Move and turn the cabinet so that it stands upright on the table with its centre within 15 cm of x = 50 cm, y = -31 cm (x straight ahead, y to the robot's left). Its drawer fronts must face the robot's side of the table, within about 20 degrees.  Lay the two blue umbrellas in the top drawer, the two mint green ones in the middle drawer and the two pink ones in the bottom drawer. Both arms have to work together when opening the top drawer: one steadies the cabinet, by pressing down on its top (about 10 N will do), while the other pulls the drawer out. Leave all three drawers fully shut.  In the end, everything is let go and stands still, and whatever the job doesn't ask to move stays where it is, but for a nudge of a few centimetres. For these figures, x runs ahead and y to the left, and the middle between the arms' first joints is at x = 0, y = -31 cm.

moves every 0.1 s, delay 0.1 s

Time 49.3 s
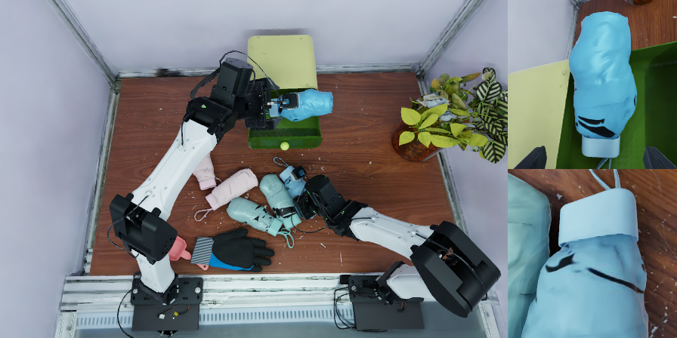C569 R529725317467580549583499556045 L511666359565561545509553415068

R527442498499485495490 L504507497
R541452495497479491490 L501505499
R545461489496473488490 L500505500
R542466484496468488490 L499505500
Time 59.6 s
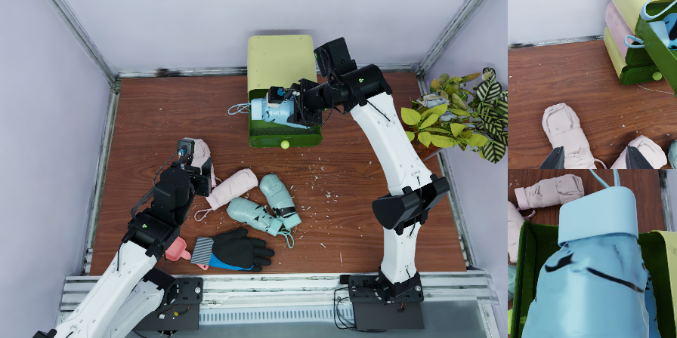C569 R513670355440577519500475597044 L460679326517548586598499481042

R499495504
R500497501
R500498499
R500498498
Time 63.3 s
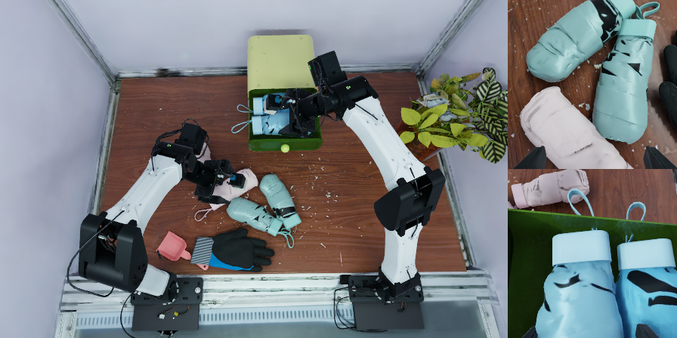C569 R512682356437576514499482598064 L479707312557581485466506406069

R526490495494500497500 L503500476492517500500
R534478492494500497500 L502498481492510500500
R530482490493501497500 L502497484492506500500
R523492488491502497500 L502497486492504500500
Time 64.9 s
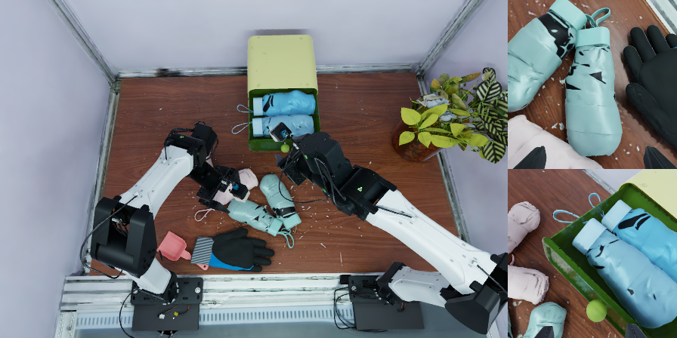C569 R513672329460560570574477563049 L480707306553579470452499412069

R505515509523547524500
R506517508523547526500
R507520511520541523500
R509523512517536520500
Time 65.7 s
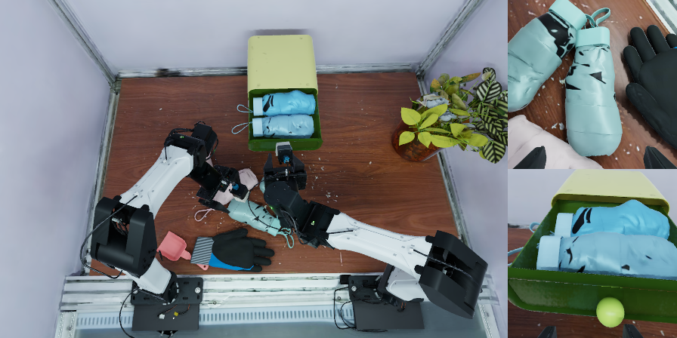C569 R512682334494528596600499506046 L480707306553579470452499412069

R503505538503506499500
R498506540502504498500
R497507550501503498500
R498508558501502497500
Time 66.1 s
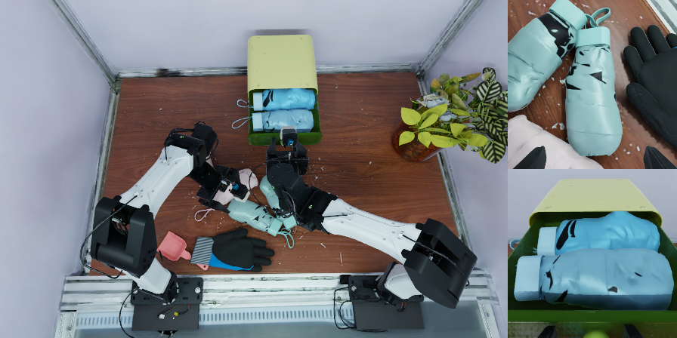C569 R513681345498527596600501502046 L480707306553579470452499412069

R498508562500501497500
R498510563500501497500
R496511557500500497500
R496514550499500496500
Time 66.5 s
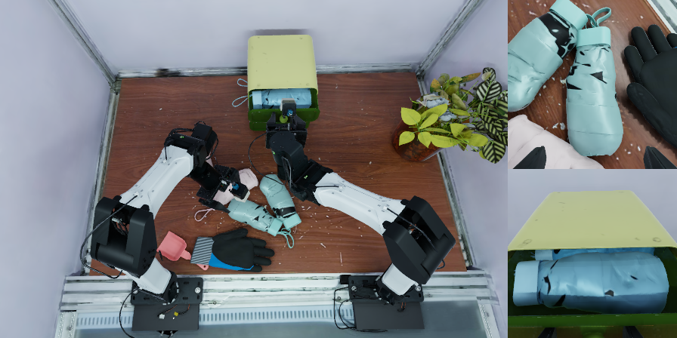C569 R514680363499526597600502501046 L480707307553579471452500412069

R496516538499500496500
R496517531499500496500
R497519525498501495500
R499520523498501495500
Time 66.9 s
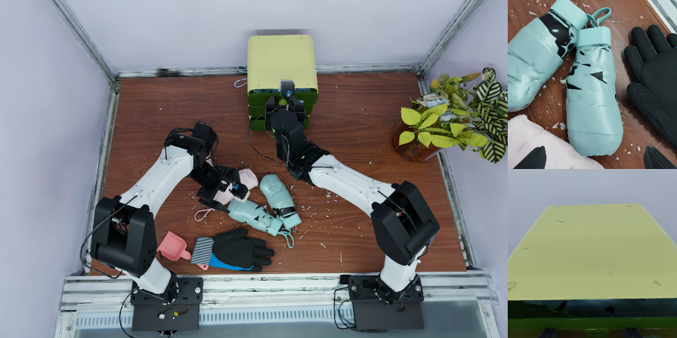C569 R513678375497524597600503502046 L480707307553579471452500412069

R500521517497502495500
R501523511497502495500
R501523509497502496500
R502523509497502496500
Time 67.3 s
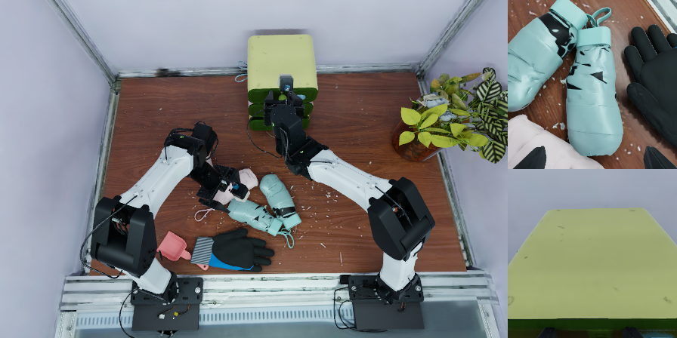C569 R512678377497524597600502502046 L480707307553579471452500412069

R501523499497502496500
R502523488497503496500
R505522475497502496500
R511520464497502496500
R528503456497500497500
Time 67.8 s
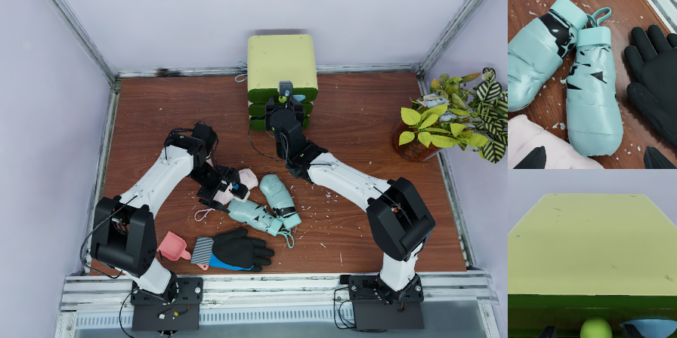C569 R514686372497530595600497504046 L480707307553579471452500412069

R545487454497499500500
R561482454496497501500
R566489453493495501500
R566501452490493498500
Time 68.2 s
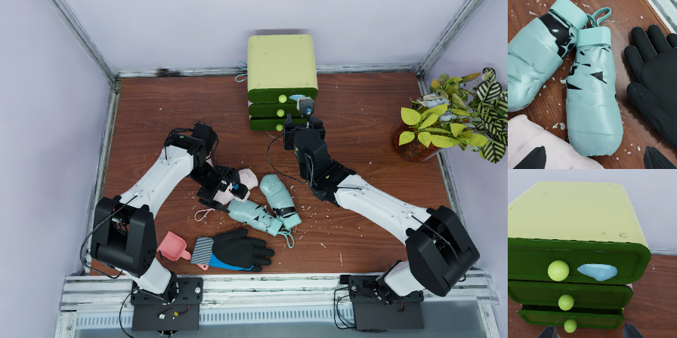C569 R531678356493531595600501507046 L480707307553579471452500412069

R561511450487490496500
R559515450486489495500
R559517450485488494500
R554520452486489494500
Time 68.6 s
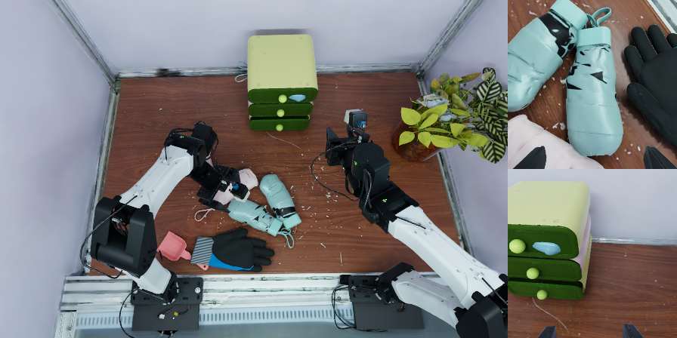C569 R552673344488535593599502512046 L480707307553579471452500412069

R548524453486489494500
R530529462487490495500
R516530470487490496500
R502530482489492497500
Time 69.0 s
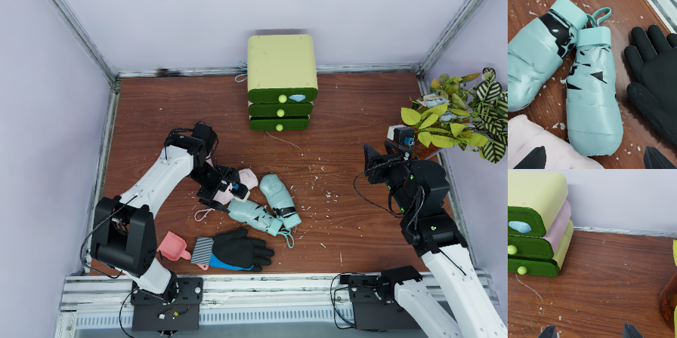C569 R571672330485539591599500517046 L480707307553579471452500412069

R497527490490494497500
R497523495492497497500
R498518497494498498500
R500516498495499498500
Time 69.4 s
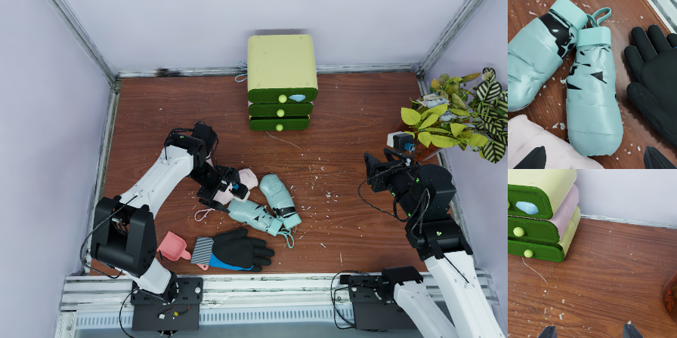C569 R570674328480544588598500522046 L480707307553579471452500412069

R500515499495500498500
R501514500496501498500
R501510500497501499500
R501506500
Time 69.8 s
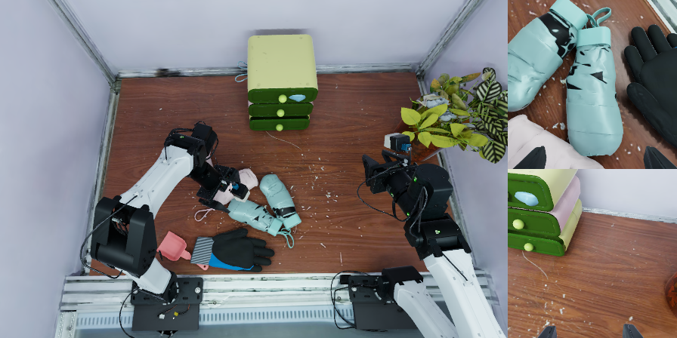C569 R570677328480547586597500523046 L480707307553579471452500412069

hold
hold
hold
R493503507 L505508497500498500500
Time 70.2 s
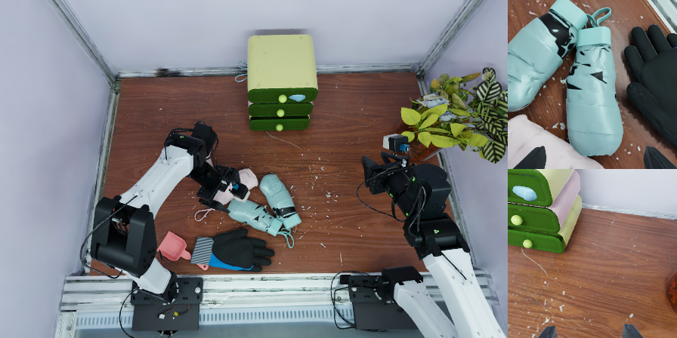C569 R570678328480548586597500522046 L480707307553579471452500412069

R486506513 L509516495500496500500
R468512526503503501500 L518529491500491499500
R456515538506506502500 L526535492502487499500
R446516545509510503500 L530532497504487497500
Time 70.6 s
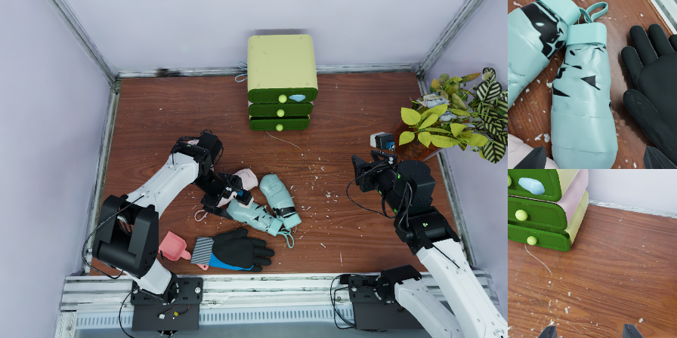C569 R559685332478551583596498527046 L483718300552579468456492410069

R447510550513514504500 L532523506507488496500
R449500553518517506500 L530517512508490495500
R449491558522518508500 L527520507506493496500
R446485562524518509500 L522519503504495497500
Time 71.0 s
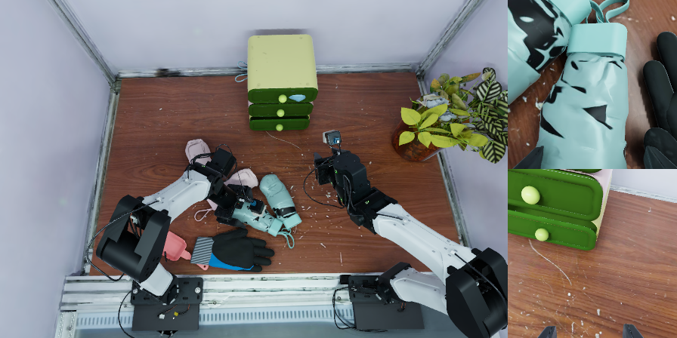C569 R539701344486552585597492521046 L491726300556580477464498407069

R445486561524517510500 L517518501502497499500
R449488555522516510500 L510511503501497499500
R453491549520515510500 L506504506502498499500
R467489536516512509500 L503501507502498499460
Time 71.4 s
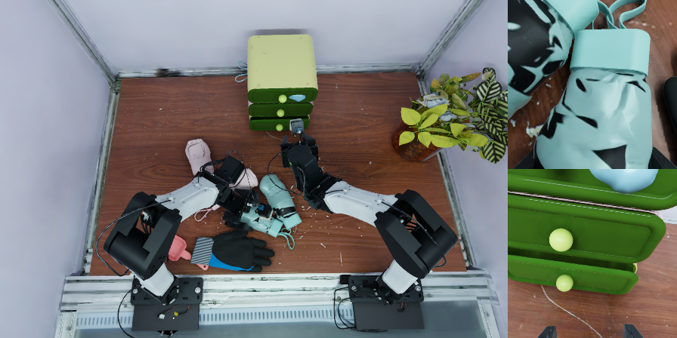C569 R522706358494539592599491511046 L495730298556579476465497406069

R478488527513510509500 L503500506502499499460
R492485516510507507500 L502501505502499499463
R497485511507506507500 L502501505502499499466
R499488507505504505500 L502501504502499499466
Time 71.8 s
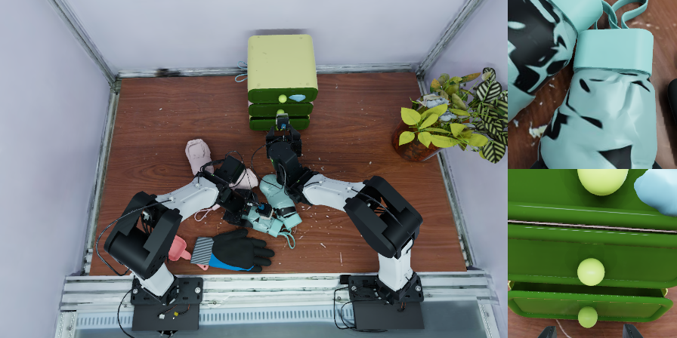C569 R515706364499530595600494503046 L495730298556579477466497406051

R498490506504503505500 L503501504502499499466
R497491506504502505500 L501492504
R497491506504502504500 L499484504
R497493505503501504500 L496468504
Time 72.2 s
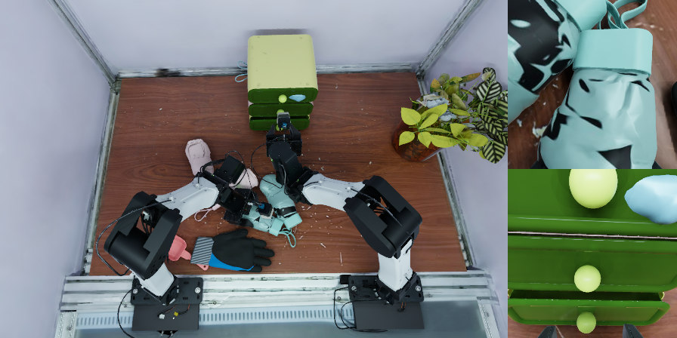C569 R515704365500528596600496501046 L495730299557579478467497406051

R499497503 L494453505
L488438513505499499490
L480430521508497498490
L468436533512495499490
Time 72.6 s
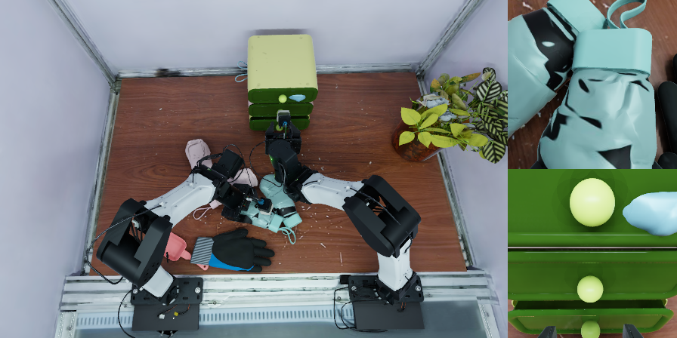C569 R514703366500526597600499500046 L493718303557580482469501405051

L460443540513493500490
L457454546513493500490
L457458551514493499490
L462460555514494497490
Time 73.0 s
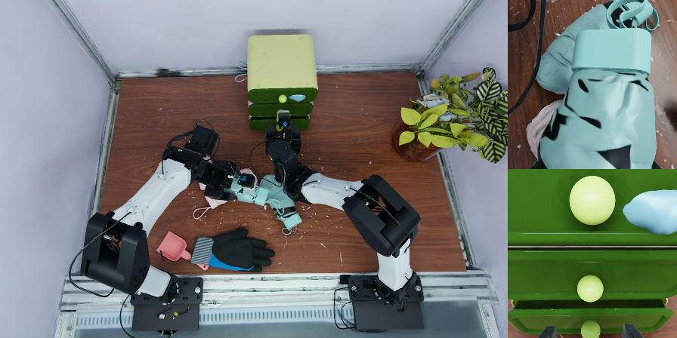C569 R514703366500526597600499500046 L481707317558582498480512403051

L466464558514494496490
L470467560513494496490
L474466560513493495490
L479464557513494494490
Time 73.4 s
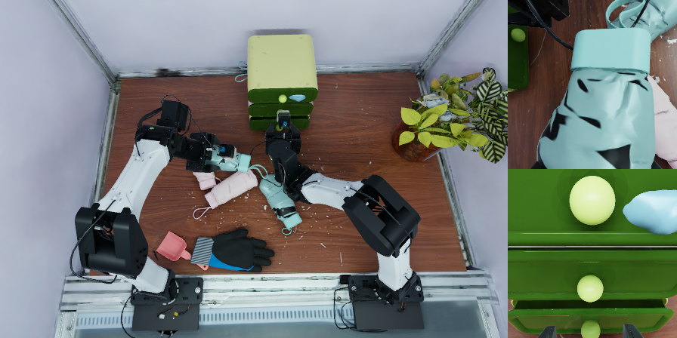C569 R514703366500526597600499500046 L468698341557580518492527404051

L484462552513494493490
L490467539511497493490
L495471528509498493490
L500476515507500494490
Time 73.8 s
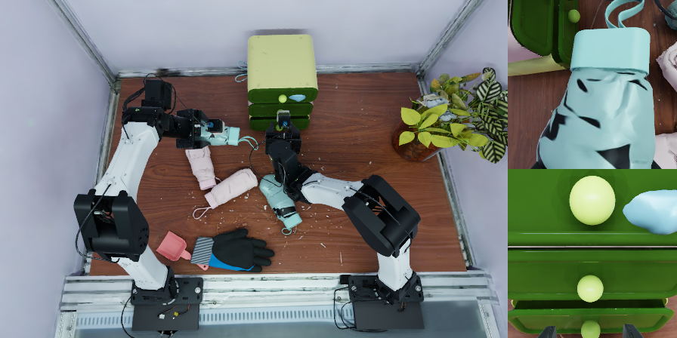C569 R514703366500526597600499500046 L462693353557577528499535406050

L503478508505501494490
L504479505505501494490
L504479505505501495490
L503480505505501495490
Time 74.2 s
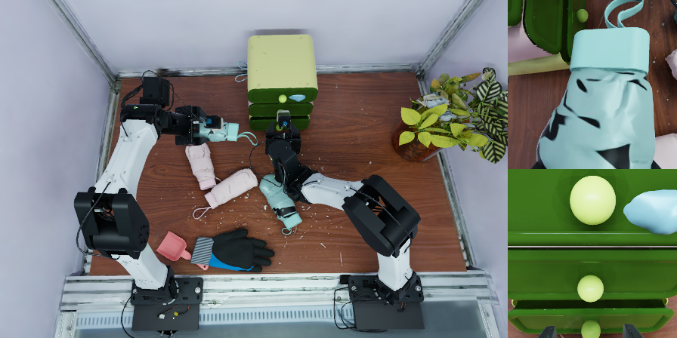C569 R514703366500526597600499501046 L462692355557577529500536407050

L503480505505501495490
L502481504504501496490
L501486502503501497490
L501491500
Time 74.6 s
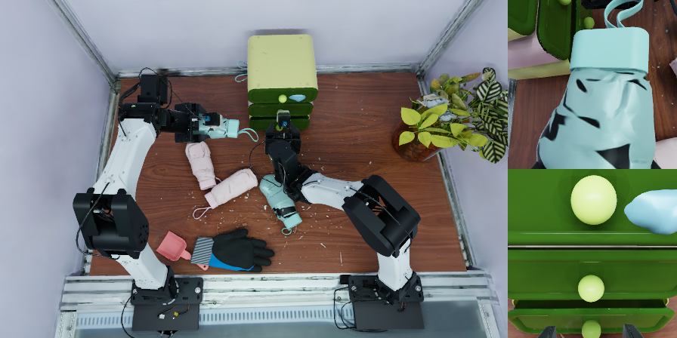C569 R514703366500526597600499501046 L462688357560573531501539408050

L501496498
L500498498
L500498498
L500498498
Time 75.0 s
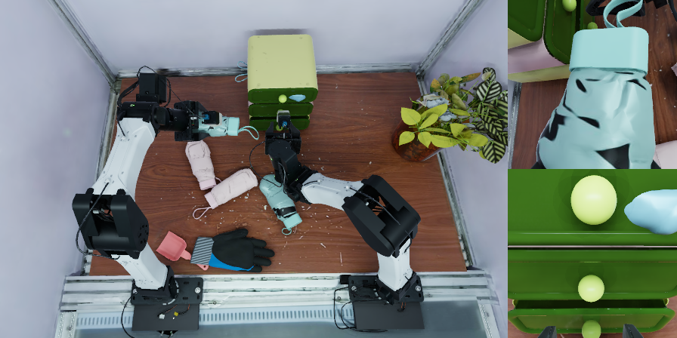C569 R514703366500526597600499501046 L462688357561573531501539408050

L500498498
L500498498
L499498499
L500498499
L500498500
L500498500
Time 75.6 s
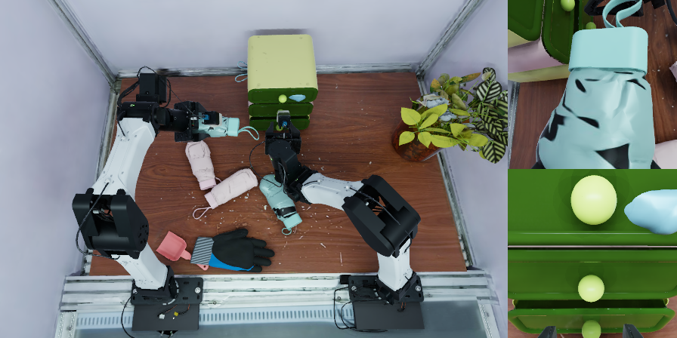C569 R514703366500526597600499501046 L462688356561573531501538408050

L499498500
R500500504 L500498500
R500500509
R500500515
R500500520
R500500521
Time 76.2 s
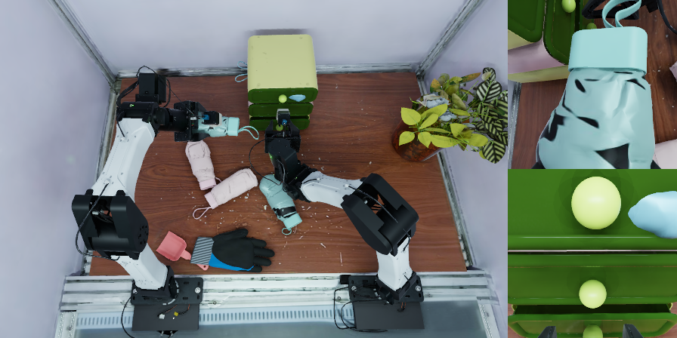C569 R514703368499526597600500501046 L462688356561573531501539408050

R499501521
R498501518
R498502516
R498501510
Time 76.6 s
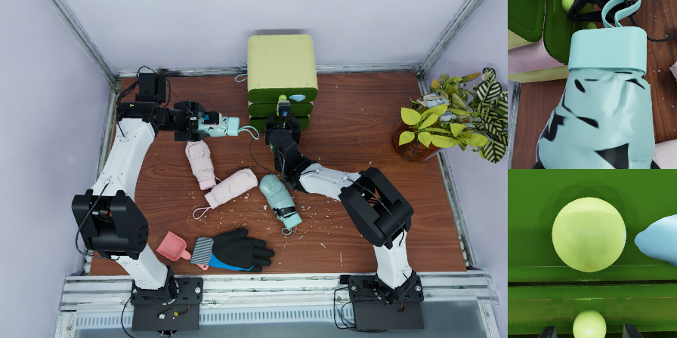C569 R514704375500526597600500500046 L462688356561573531501539408050

R498501506
R498501502499499499460
R498500502499499499460
R498500502500499499475
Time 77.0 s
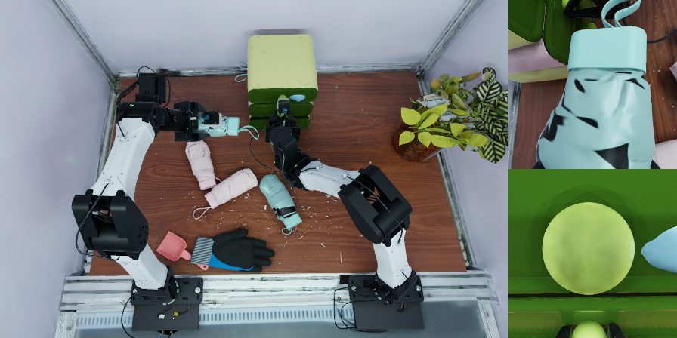C569 R514704376499526596600500501023 L462688356561573531501539408050

R498500502500500499478
R498500502500500499477
R499500501500500499477
hold
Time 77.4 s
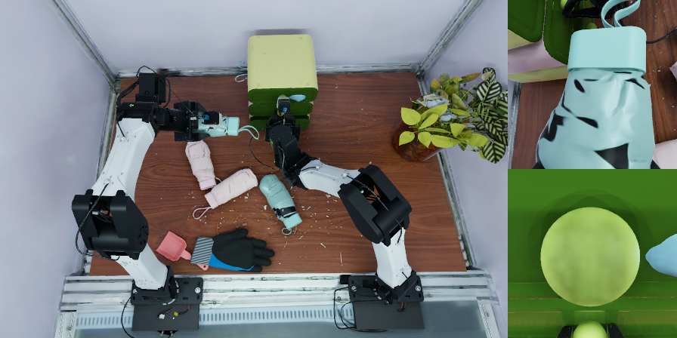C569 R514704377499526596600500501023 L462688356561573531501539408050

hold
R501500496
R501500491
R501500479
R502500466
R502500451 L509497501500501499490
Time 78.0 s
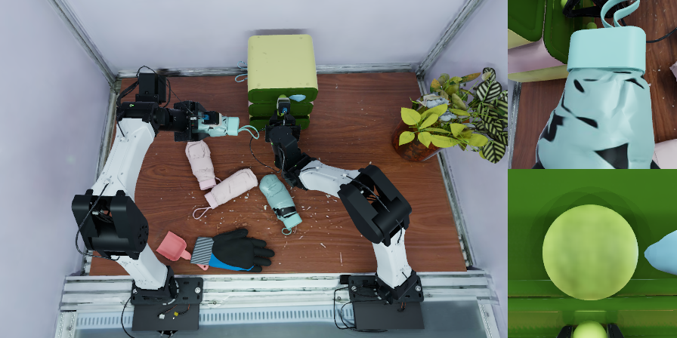C569 R514704374499526597600500501023 L462688356561573531501539408049

R502500443 L518494502500501498490
R501500439 L540490503499502497490
R501499438 L562490502497503497490
R501499439 L576493501497503499490
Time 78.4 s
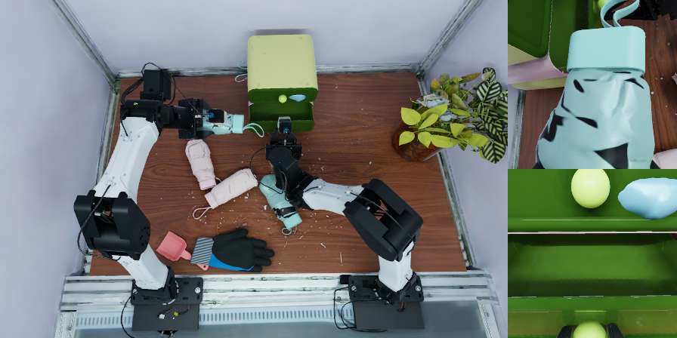C569 R514704357500526597600500500023 L472682356563571531498541409049

R502499439 L579501502496501501490
R502498444 L576514505496497503490
R502498449 L574521509497494505490
R502498462 L564527519498491504490
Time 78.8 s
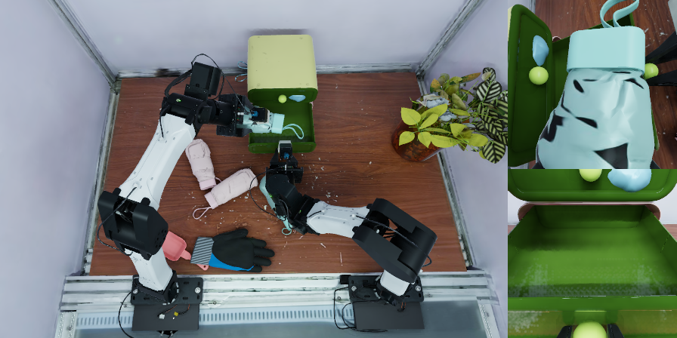C569 R514704342500526597600500500023 L496678354564571527491542410049

R503498472 L556529528498488501490
R503497482 L535529532498488500490
R503497488 L519527533498488499490
R503497491499499499519 L507520526498490499490
